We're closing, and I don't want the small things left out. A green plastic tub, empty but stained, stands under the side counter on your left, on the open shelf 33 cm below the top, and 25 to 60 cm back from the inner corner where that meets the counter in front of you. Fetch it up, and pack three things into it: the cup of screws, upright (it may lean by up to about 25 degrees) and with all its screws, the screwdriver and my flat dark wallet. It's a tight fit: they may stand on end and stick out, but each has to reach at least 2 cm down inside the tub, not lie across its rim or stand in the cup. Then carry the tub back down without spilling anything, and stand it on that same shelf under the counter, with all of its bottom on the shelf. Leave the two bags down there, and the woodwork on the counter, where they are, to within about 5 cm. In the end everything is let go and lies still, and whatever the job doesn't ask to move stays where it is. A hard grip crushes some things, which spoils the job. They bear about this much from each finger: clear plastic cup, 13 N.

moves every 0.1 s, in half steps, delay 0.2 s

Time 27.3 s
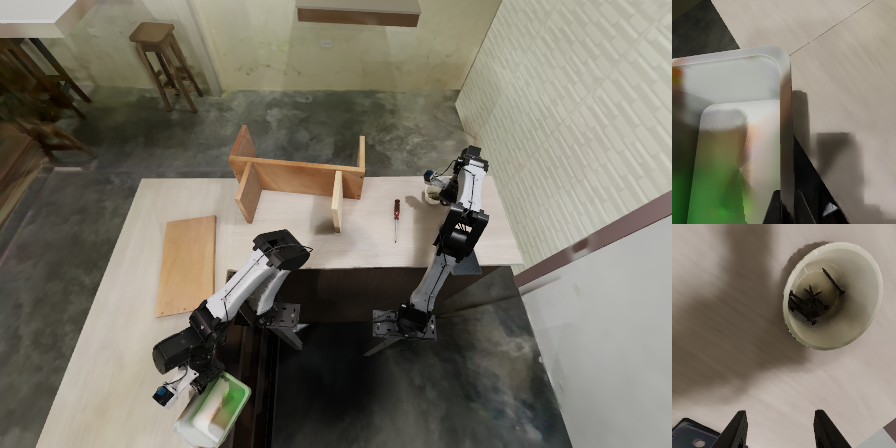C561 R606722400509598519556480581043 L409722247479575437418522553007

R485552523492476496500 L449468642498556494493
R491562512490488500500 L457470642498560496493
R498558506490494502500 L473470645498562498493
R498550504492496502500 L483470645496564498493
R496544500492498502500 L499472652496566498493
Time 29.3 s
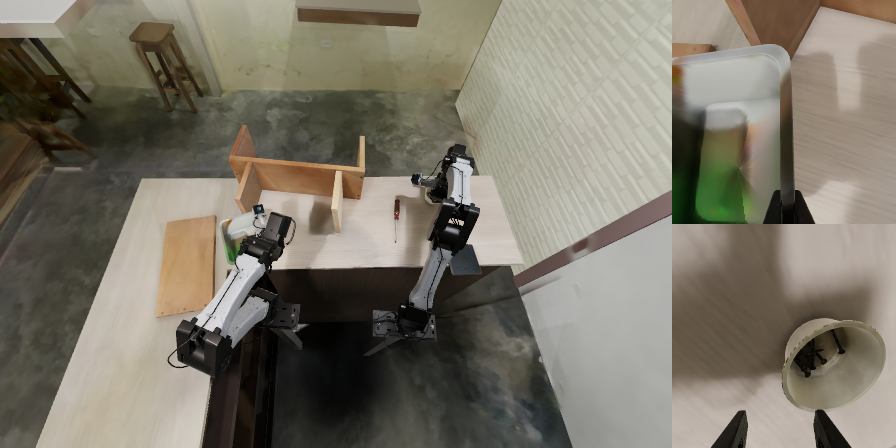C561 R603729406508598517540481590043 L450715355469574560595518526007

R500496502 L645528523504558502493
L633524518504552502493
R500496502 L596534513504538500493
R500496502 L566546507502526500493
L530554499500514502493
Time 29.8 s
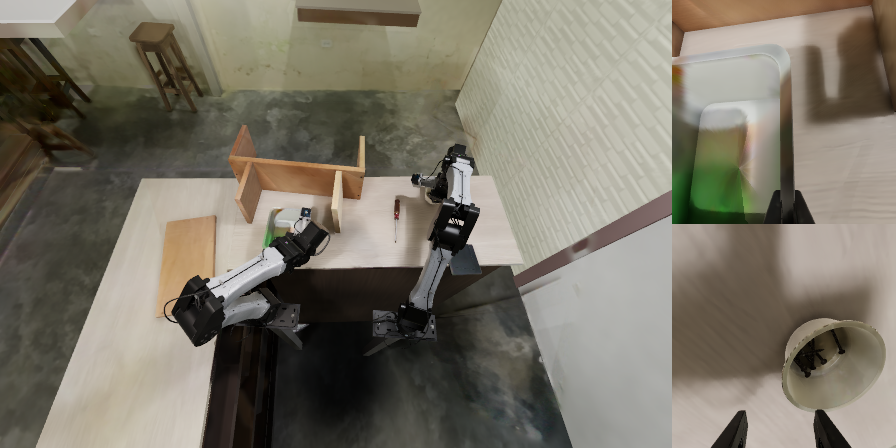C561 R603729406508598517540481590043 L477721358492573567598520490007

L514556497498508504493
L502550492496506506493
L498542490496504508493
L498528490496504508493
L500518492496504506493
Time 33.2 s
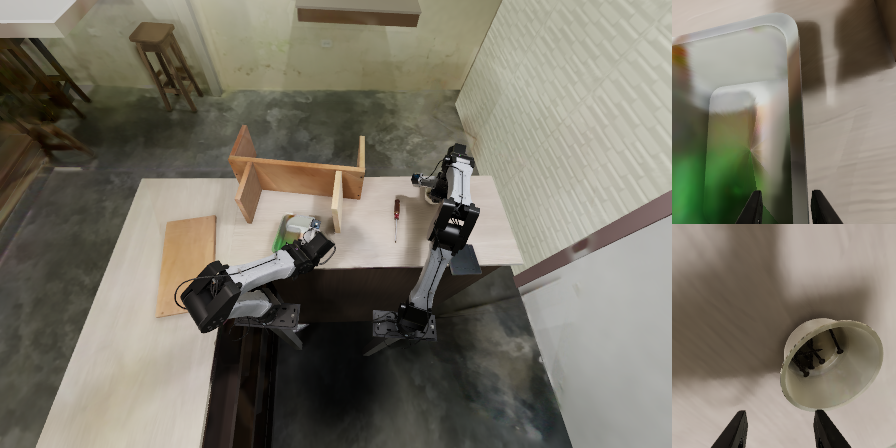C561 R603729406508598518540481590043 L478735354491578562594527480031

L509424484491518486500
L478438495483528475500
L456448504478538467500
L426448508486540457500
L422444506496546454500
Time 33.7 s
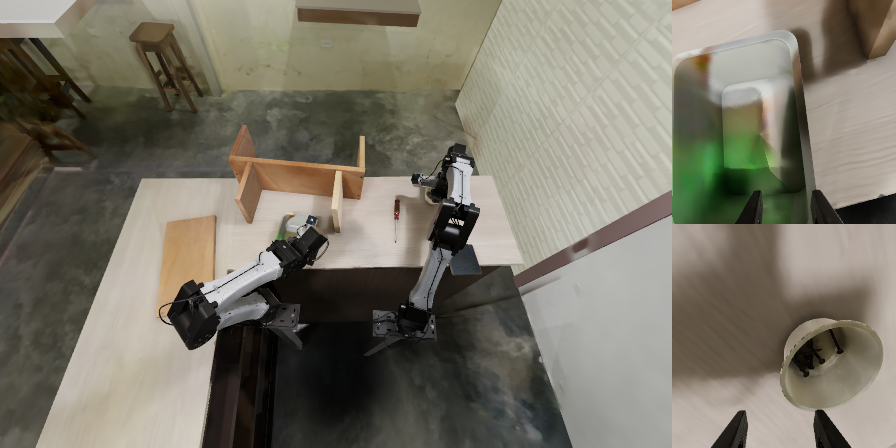C561 R603729406508598518540481590043 L474723351500582558594519473031

R504510508502500498500 L416442502514540455506
R507518516504500498500 L412436504528536457506
R511536521 L414442500538528462500
R513552523 L412446502542520468500
R511568519500500500494 L424456500541514476500
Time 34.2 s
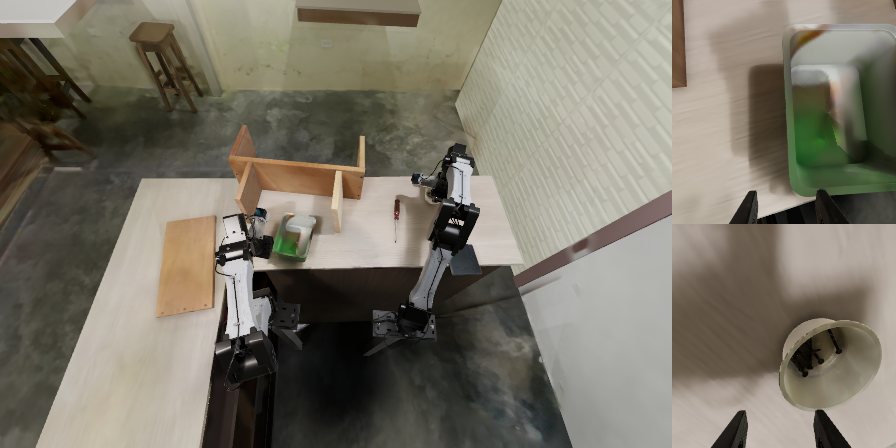C561 R603729407508598519540479589043 L441717350519581556597491479036

R511580515498500500494 L430460501541508484500
R508578504494500502494 L446468503533502490500
R506572496492500502500 L454470506526498493500
R504558494492500502500 L473472511520500499500
R504546492494500502500 L485472515518502501500
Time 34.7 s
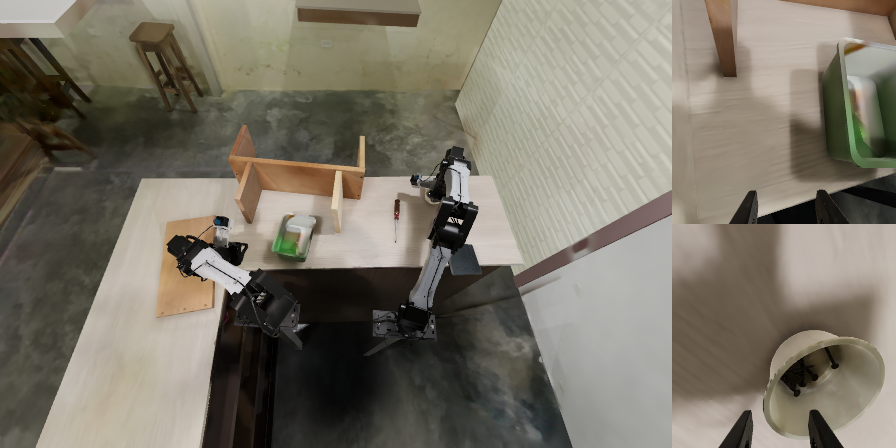C561 R604735410509598520539478589036 L426717346527572564596478484036

R504540492 L493472518516504503500
R504538492 L493472518516504503500
R504536490494500502500 L491472516516502503500
R504534492 L491474516514502501500
R502532492494500502500 L493478514512500501500
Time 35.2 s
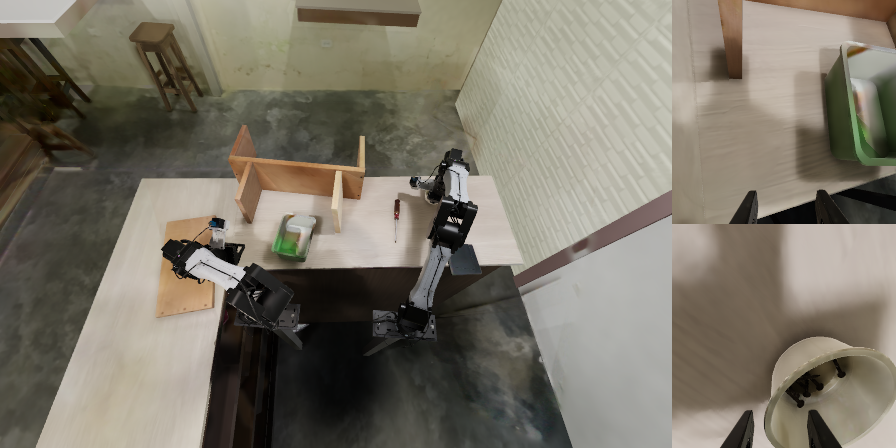C561 R604738410509598520539478589035 L424716346528570566596478483036

R500526494 L496486510508500500500
R500512496 L498494504
L498498502
R502496502
R500496500
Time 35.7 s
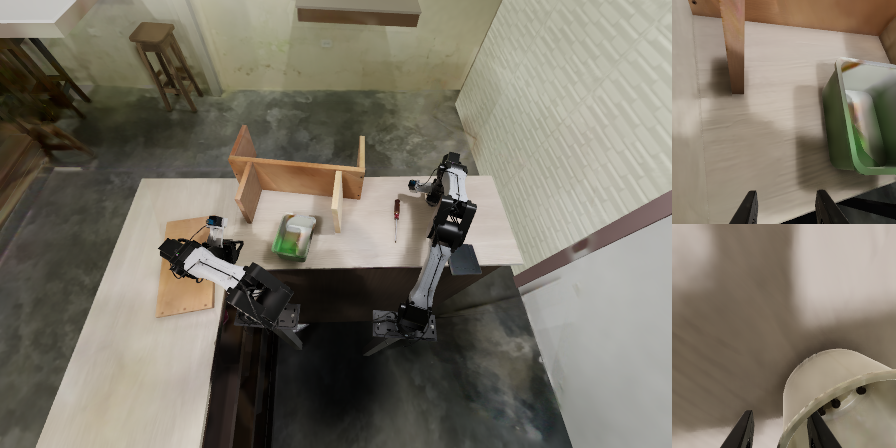C561 R604742409508598517539481590035 L424713348528566570596479481036

R500496500
R500496500
R500496500
R500496500
hold
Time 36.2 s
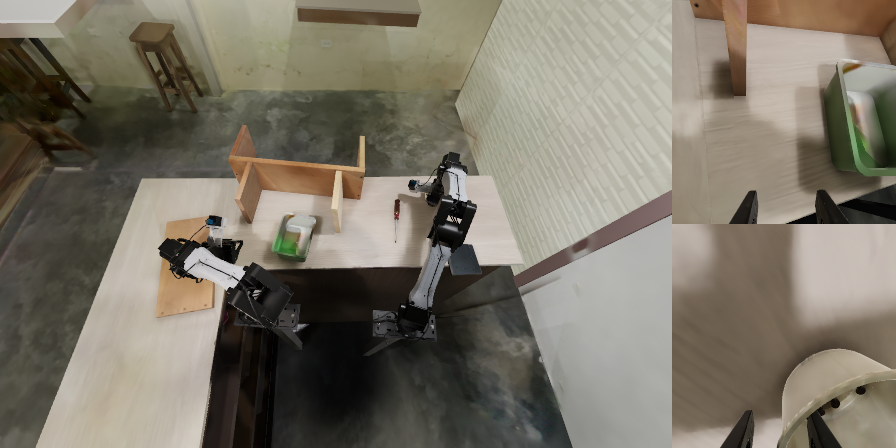C561 R604742409508598517539481590035 L423713348528565570596480481036

hold
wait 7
R500498500500500500472
R500498500500500500472
R500498500500500500486
hold
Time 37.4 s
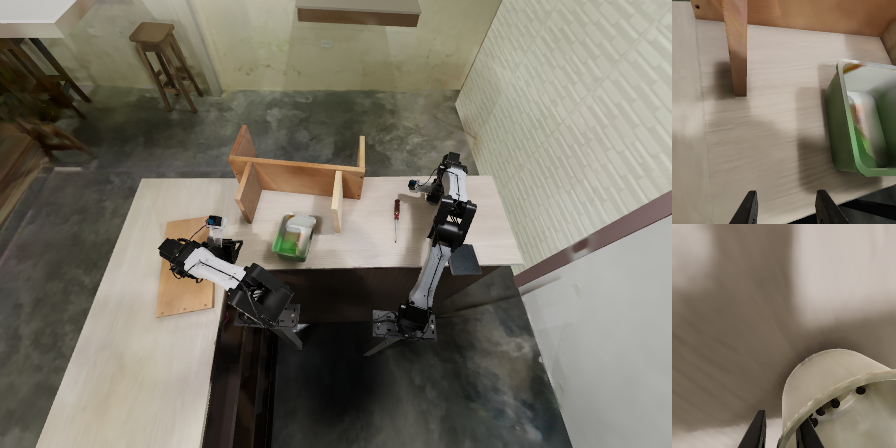C561 R604742409508598517539481590005 L423713348527565571596480481036

hold
hold
hold
hold
hold
R500498502
R500498502
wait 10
R498486496498500500500
R497472488496502502500
R488454489
R481442487500502500500
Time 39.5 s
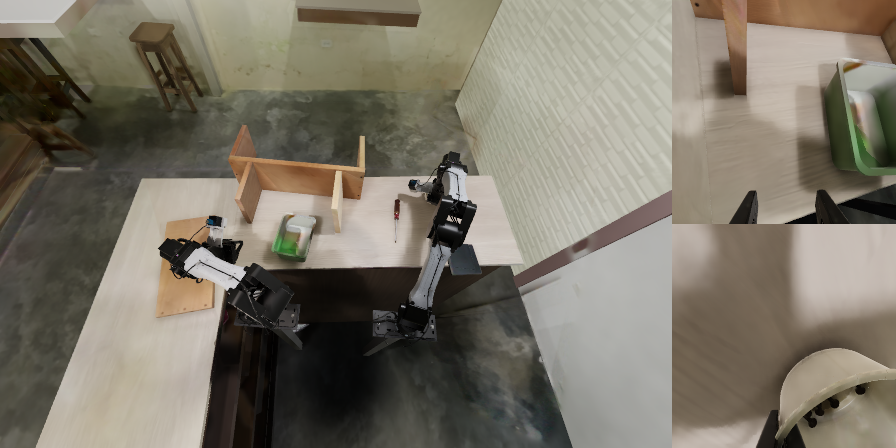C561 R604741409508598517539481590005 L423713348527566570596480481036

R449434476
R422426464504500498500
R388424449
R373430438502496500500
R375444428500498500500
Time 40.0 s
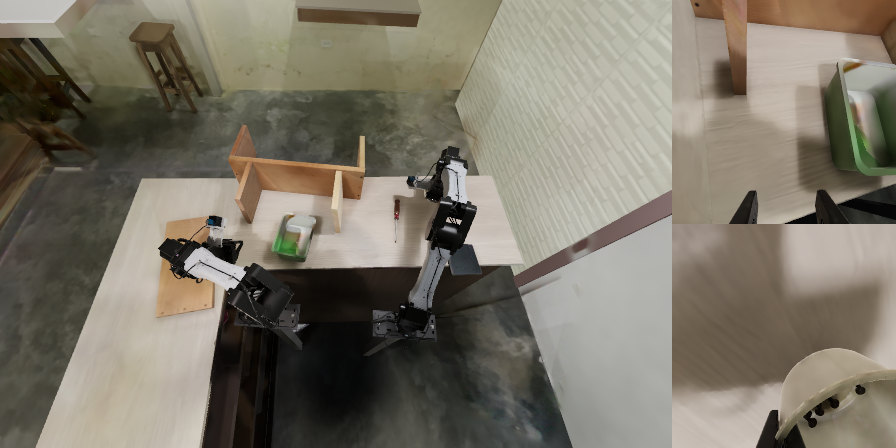C561 R597732405508598517539481590005 L423713348527566570596480481036

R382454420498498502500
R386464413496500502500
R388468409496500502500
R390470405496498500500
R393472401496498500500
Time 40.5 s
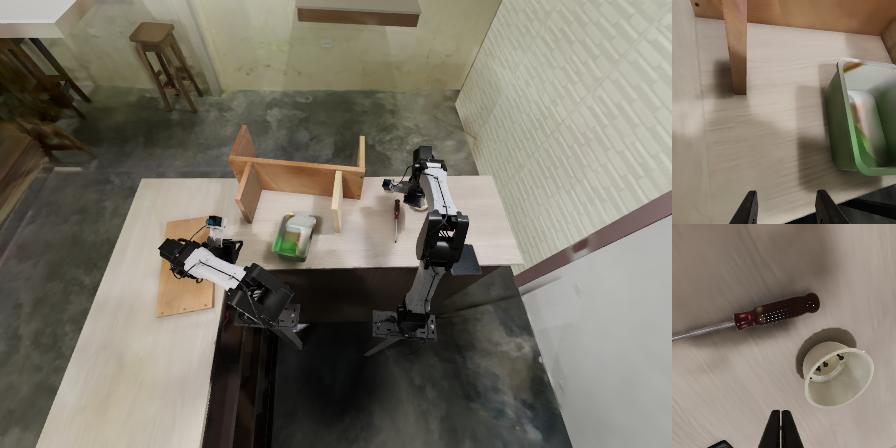C561 R571719392507598519532479593003 L423713348527566570596480481036

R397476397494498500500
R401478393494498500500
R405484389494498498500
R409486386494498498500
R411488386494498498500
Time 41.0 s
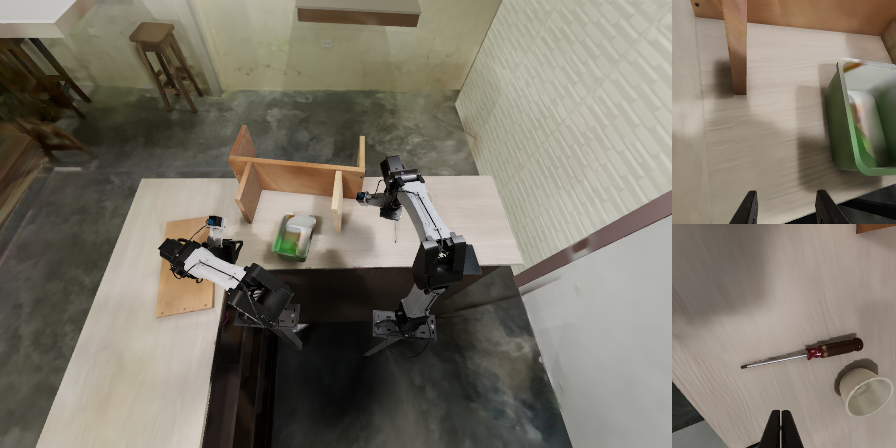C561 R548711374505598520524479595003 L423713348527566570596480481036

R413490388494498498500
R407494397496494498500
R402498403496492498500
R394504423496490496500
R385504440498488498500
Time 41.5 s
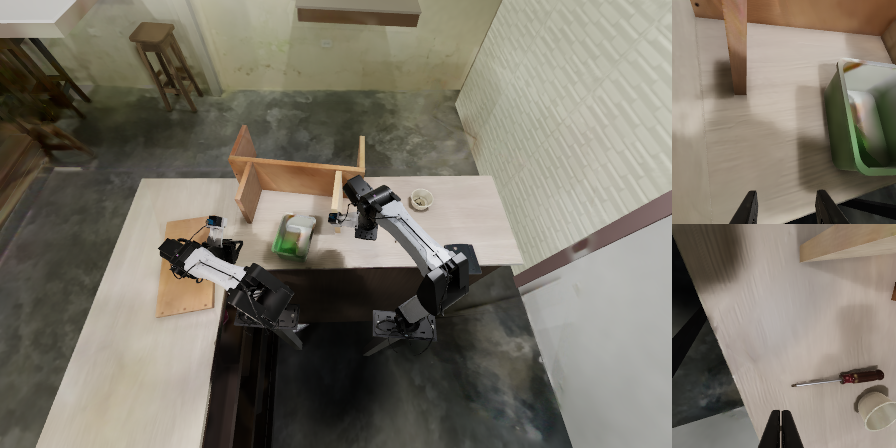C561 R523706352502598521511479597003 L423713348527566570596480481036

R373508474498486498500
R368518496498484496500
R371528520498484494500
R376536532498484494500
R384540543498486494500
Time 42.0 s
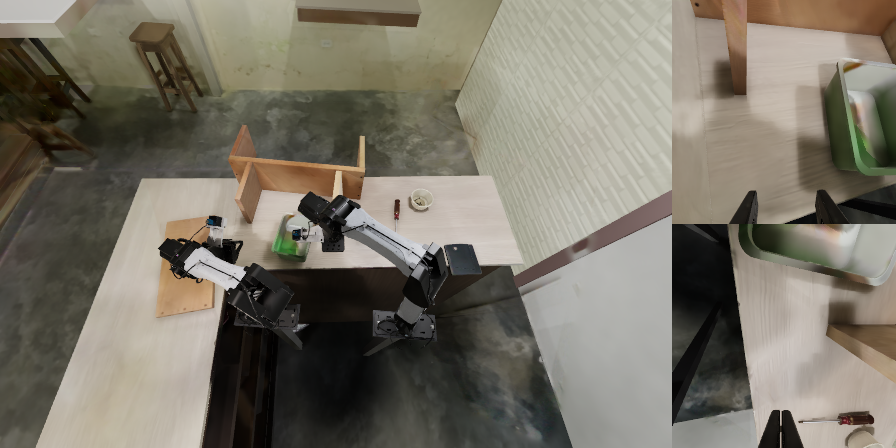C561 R498706346499598520497480598003 L423713348527566570596480481036

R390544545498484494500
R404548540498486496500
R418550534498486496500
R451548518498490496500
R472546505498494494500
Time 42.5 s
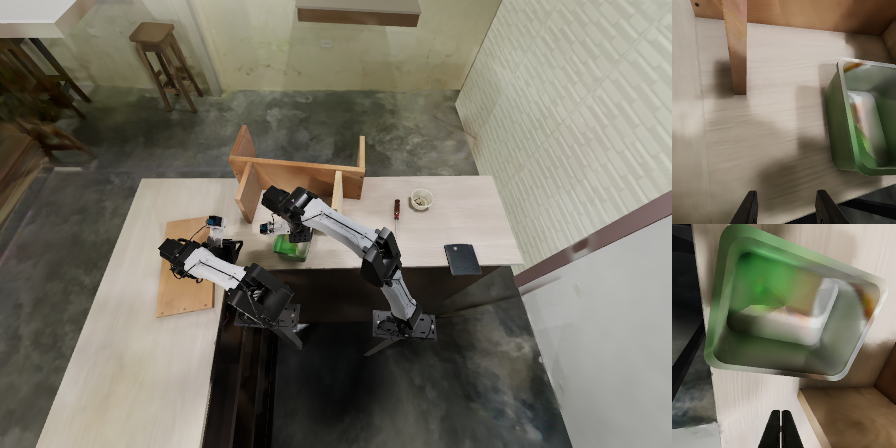C561 R472712357496598521488478597003 L423713348527566570596480481036

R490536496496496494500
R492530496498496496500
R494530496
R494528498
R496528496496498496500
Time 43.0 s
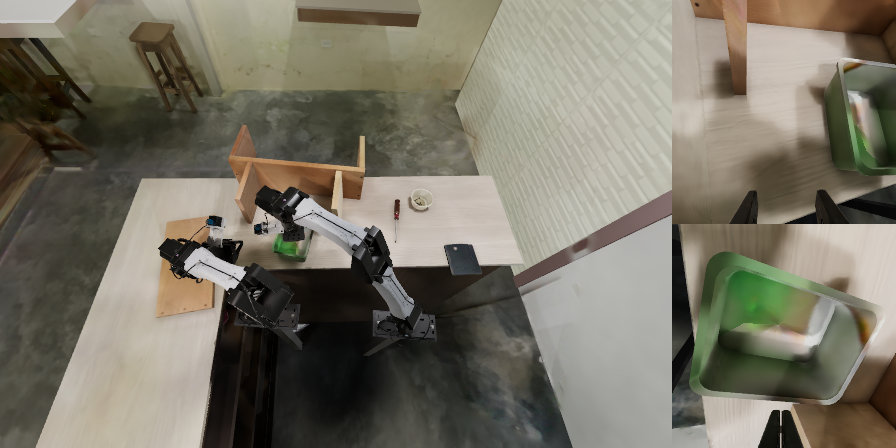C561 R469715358496598521486479597003 L423713348527566570596480481036

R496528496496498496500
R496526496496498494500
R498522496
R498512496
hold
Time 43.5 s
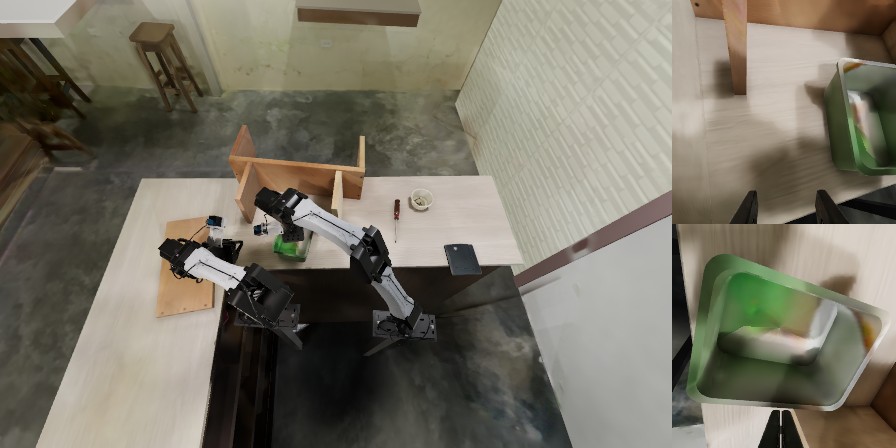C561 R469718358498598520485480597003 L423713348527566570596480481036

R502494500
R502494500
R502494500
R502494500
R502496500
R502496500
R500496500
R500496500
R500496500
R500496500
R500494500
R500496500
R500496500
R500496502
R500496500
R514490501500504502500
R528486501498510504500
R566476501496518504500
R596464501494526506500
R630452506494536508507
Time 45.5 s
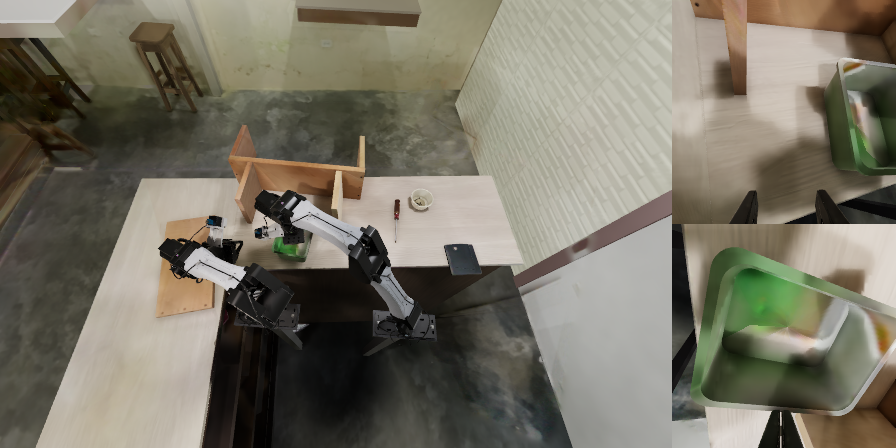C561 R471719356500598518485482597003 L423713348527566570596480481036

R646448509494540510507
R656456513495538512516
R657464517497534512512
R654478537500530510516
R646484555502524510510
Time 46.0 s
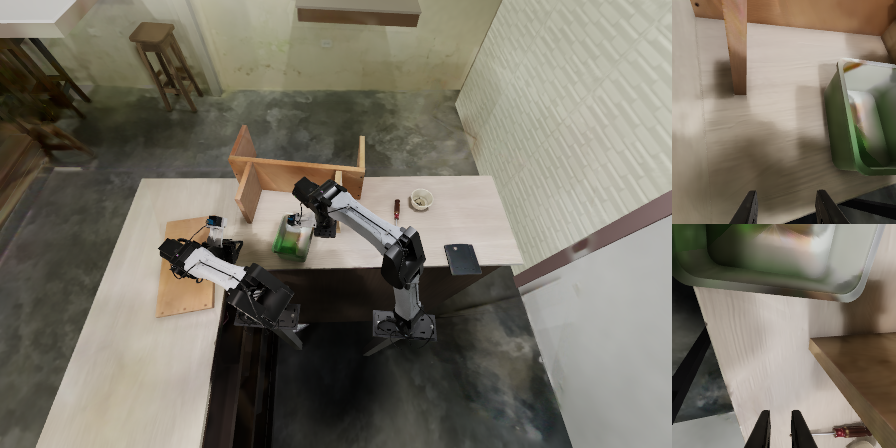C561 R500710358502599515508484598018 L423713348527566570596480481036

R639498571502518508514
R636510579502514506509
R634522582502508502508
R634532584502504502500
R632546588500500500500
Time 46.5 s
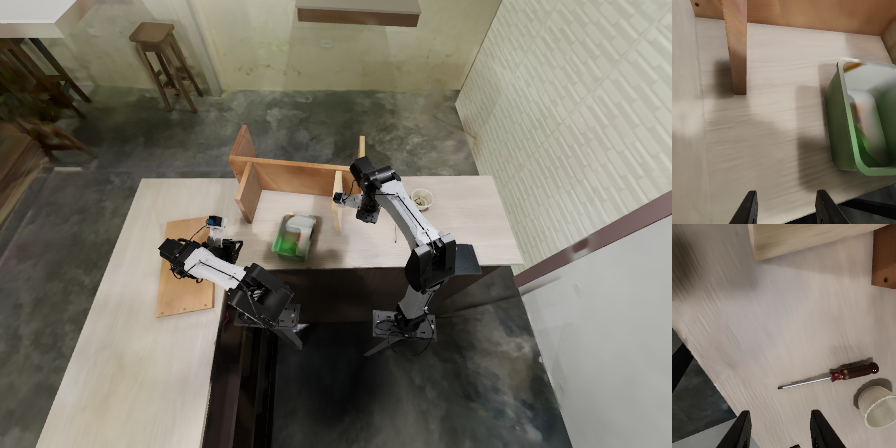C561 R534706371503599517530483594039 L423713348527566570596480481036

R634558594498498498500
R632558596502496498500
R632554594506494498500
R624552584508496498500
R616550580508496498500
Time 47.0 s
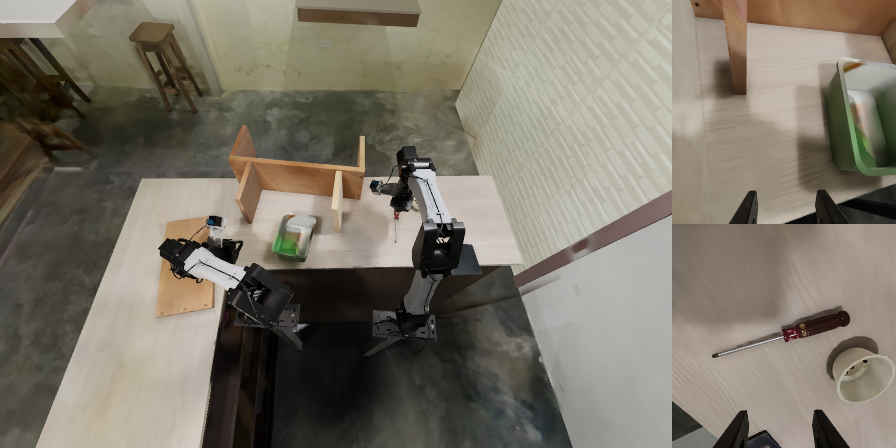C561 R564714387507599515538484591041 L423713348527566570596480481036

R591550566508496498500
R571548555508498500500
R540546534504498502500
R519544523500498504500
R503534518
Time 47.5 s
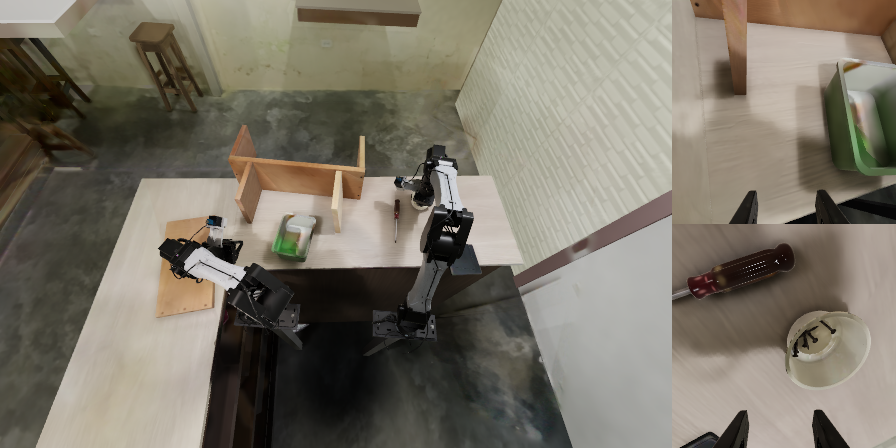C561 R586723397510598517540480589041 L423713348527566570596480481036

R499526514
R500520510
R498518510
R498516510
R498516510
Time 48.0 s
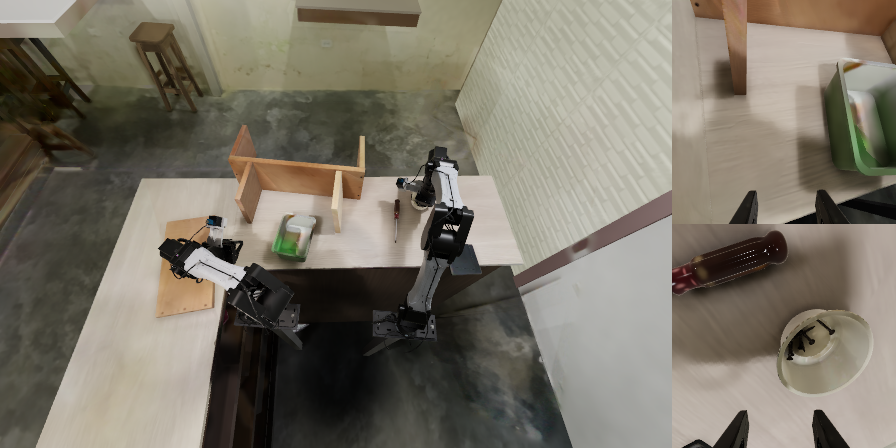C561 R588726399511598517539480590041 L423713348527566570596480481036

R498516508
R498510506
R500502504
R500498502
hold
